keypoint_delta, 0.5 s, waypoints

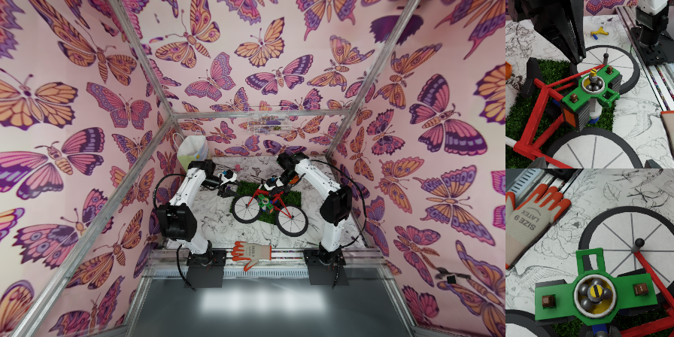R 84 662 373, -60 70 -37, -54 -1 84, 9. L -86 611 373, 91 41 -12, -13 0 -99, 59. Camera 883, -1 77 64, 100 2 0

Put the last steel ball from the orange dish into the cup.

R499502501498497500503498492 L500500500500500496501500505
